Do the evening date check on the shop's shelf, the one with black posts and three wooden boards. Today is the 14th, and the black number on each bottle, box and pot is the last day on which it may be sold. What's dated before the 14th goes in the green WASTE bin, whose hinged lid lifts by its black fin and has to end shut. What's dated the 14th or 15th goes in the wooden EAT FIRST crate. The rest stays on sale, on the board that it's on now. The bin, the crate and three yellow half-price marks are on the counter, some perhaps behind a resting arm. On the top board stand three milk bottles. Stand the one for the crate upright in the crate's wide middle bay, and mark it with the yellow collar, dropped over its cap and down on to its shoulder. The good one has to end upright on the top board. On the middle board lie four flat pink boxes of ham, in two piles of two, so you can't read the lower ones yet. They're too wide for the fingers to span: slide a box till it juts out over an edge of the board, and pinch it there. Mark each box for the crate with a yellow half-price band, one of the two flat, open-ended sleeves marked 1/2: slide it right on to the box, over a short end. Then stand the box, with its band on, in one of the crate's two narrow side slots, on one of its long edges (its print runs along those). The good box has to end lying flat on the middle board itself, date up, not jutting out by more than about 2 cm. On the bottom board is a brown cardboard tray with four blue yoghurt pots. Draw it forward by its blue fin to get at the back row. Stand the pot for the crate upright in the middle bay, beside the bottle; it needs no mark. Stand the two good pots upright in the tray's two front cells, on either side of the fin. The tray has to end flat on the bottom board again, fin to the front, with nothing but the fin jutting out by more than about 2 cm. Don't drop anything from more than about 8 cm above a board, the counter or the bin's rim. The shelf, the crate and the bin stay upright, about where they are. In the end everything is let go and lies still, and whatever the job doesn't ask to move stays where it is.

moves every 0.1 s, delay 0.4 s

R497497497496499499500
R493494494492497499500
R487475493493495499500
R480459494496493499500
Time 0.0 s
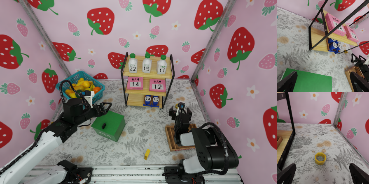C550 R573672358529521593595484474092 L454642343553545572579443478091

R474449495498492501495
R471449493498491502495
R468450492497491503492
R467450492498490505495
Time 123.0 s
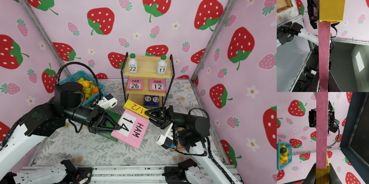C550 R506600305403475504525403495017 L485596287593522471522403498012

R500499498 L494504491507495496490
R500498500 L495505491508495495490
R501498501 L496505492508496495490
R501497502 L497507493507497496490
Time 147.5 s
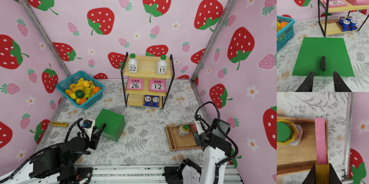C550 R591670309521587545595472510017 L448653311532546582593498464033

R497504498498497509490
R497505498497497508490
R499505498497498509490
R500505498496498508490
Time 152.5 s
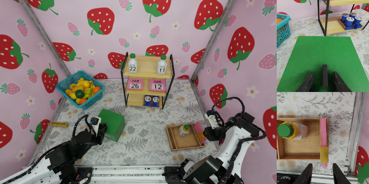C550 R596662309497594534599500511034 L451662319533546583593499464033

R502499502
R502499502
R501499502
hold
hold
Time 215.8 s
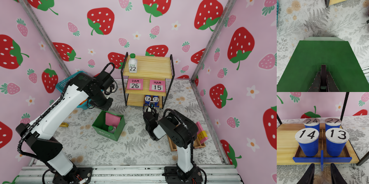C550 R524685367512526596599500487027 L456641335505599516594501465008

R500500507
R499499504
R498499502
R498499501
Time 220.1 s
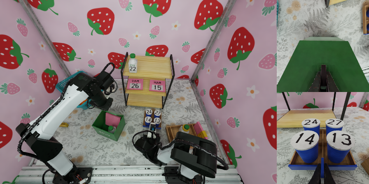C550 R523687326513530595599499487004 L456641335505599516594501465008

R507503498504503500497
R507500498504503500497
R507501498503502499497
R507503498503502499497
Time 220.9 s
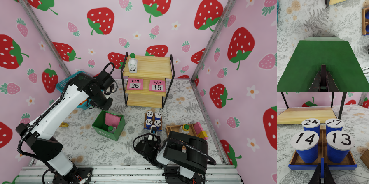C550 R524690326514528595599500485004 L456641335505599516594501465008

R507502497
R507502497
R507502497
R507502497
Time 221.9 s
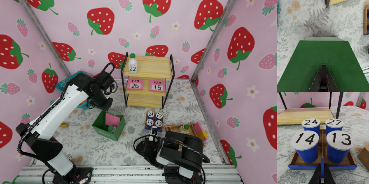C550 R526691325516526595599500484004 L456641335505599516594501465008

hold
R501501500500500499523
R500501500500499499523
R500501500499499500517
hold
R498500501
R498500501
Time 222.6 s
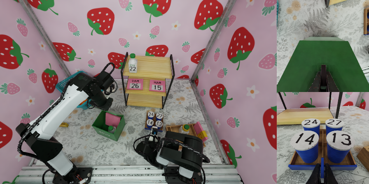C550 R526691325516526595599499484025 L456641335505599516594501465008

R498499501
R498500500
R507497488498501496500
R515493476497503491500
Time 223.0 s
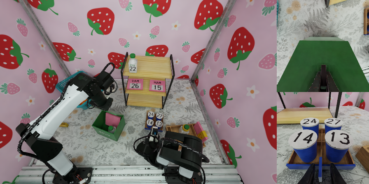C550 R526692325516526595599499484026 L456641335505599516594501465008

R512486473497503492500
R510482476498503493500
R514483479494503490500
R516484481490503487500
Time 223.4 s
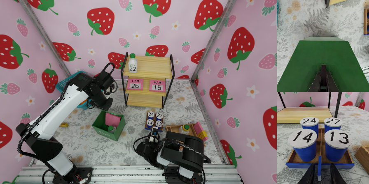C550 R526691322515528595599497485026 L456641335505599516594501465008

R513486485484500485500
R510490488478498484500
R510494491475494485506
R508497493474491484506
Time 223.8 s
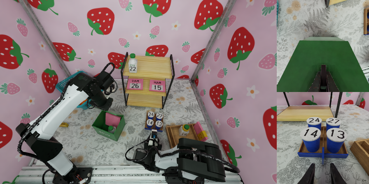C550 R525685316516532593599495485026 L456641335505599516594501465008

R507499495474487485506
R502499496474484486500
R498497497476479489506
R494495498477476492500
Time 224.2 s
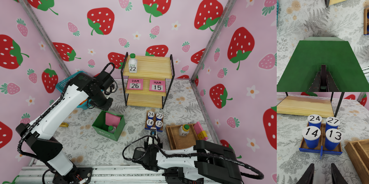C550 R525681314515548586599486491031 L456641335505599516594501465008

R492493499479473494508
R491491500480471496506
R493489502478472498512
R497488503477474499510
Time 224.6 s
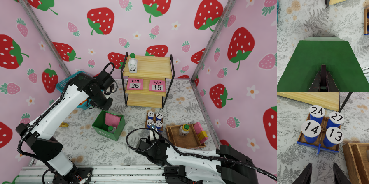C550 R527680314510563577597478505037 L456641335505599516594501465008

R501488505476476498512
R504490504475477498507
R506492506477477498500
R506492506479477500500
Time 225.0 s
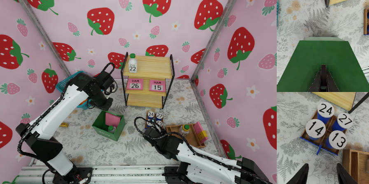C550 R528676318496578562593480530052 L456641335505599516594501465008

R501494501485481501500
R499493501488482503500
R499494503491484505500
R501493507492487506500
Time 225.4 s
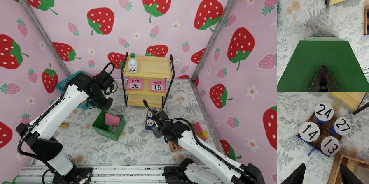C550 R533673324491589544588486546059 L456641335505599516594501465008

R499493506494489505500
R495497503495490505500
R494500502496492505500
R495502502496494504500
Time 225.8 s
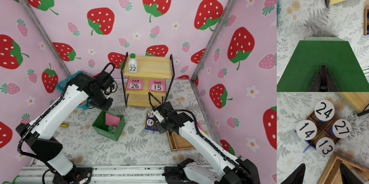C550 R536672327486593534582491556059 L456641335505599516594501465008

R496502504497495504500
R495501506498495505500
R496500508499496505500
R494498507499497505500
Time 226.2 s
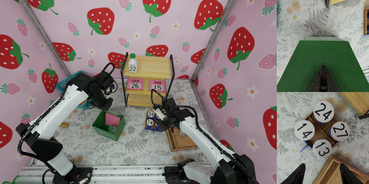C550 R537673328483594530578495562059 L456641335505599516594501465008

R493496505500497505500
R492494504500498505500
R493494504501498505500
R493494504500499504500
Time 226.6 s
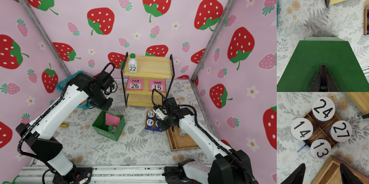C550 R538675329482595527577497564059 L456641335505599516594501465008

R494494504500499504500
R495495503500499503500
R497497501
hold
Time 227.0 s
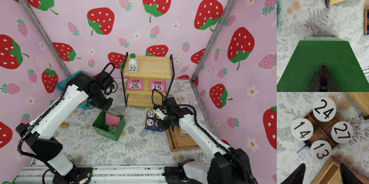C550 R537675329481594527576497565059 L456641335505599516594501465008

hold
hold
hold
hold
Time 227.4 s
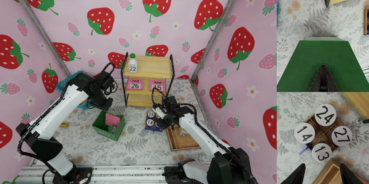C550 R536674330477594527576499565059 L456641335505599516594501465008

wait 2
R499508503501500500500
R498514507503500501500
R497521507
R497525504501500501500
R497520502
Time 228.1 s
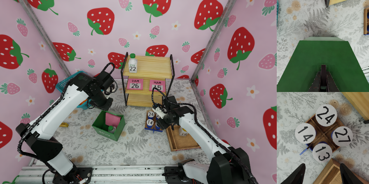C550 R536674330477594527576500565059 L456641335505599516594501465008

R497516503
R497515502
R497516500500500500500
R497514499
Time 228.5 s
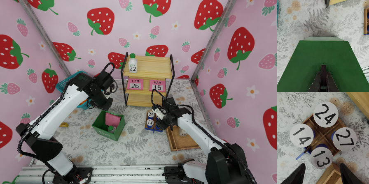C550 R535679331477594527576500565059 L456641335505599516594501465008

R497513499
R498513499
R498515498
R498514498
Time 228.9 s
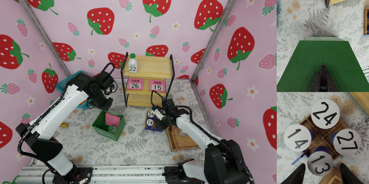C550 R535682332477593527576500565059 L456641335505599516594501465008

R498511498
R498508498
R498507498
R498507497
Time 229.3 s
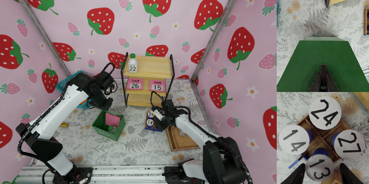C550 R535685333477594527576500566059 L456641335505599516594501465008

R499507496
R499505496
R500503499
R500501501
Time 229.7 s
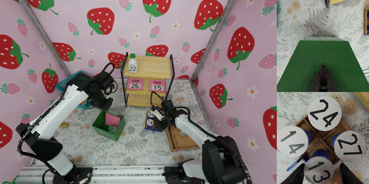C550 R535685333477593528576499566059 L456641335505599516594501465008

R500500501500501500460
R501501499499500499460
R501501499499500499460
R501500499499500499460
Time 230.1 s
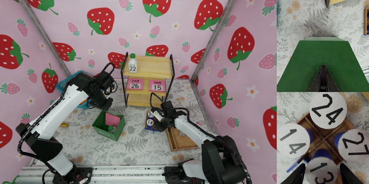C550 R534687332477593527576500565059 L456641335505599516594501465008

R501501499499500499460
hold
hold
hold
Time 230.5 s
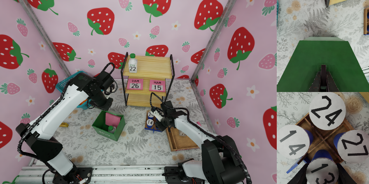C550 R534687332477593527576500565046 L456641335505599516594501465008

hold
R502492494497500499490
R504484489495500498490
R504471489495500498490
R502458492497500499490
R497446498502501499490
R494440501505501497490
R480442505512502494490
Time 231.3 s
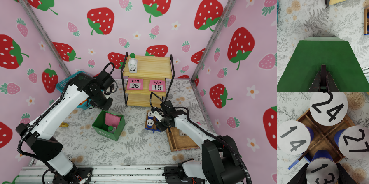C550 R535685330480595522576501565046 L456641335505599516594501465008

R470445508518503492490
R464457502520503493490
R466465500521504496490
R469469500521505499490
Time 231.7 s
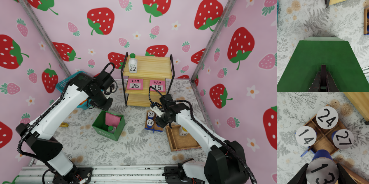C550 R532669332483595526575496566046 L456641335505599516594501465008

R476471504519505501490
R474471502521504504490
R471470498522503506490
R464470491523501508490
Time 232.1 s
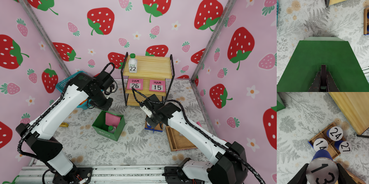C550 R519662330489592537571481568046 L456641335505599516594501465008

R473475494520502508490
R477479491519503509490
R476480488520503510490
R470478482521501512490
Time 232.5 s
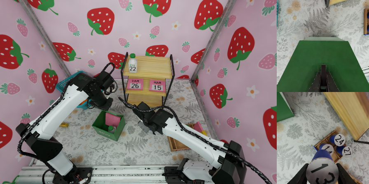C550 R509659326489586550568470567046 L456641335505599516594501465008

R475477488518502512490
R475474492518504515490
R472473493519504517490
R466474488519503518490
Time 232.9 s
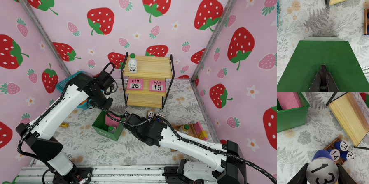C550 R500657318485578561565462566046 L456641335505599516594501465008

R474478493515504515490
R472477500513506516490
R467475503513508517490
R458470501513508520490
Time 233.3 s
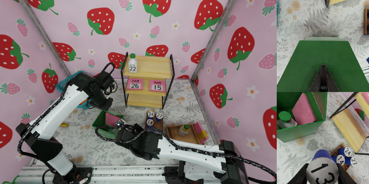C550 R489654310475565571566457562046 L456641335505599516594501465008

R464468502511506519490
R464466508510508521490
R463466512510510521490
R454468512510510522490
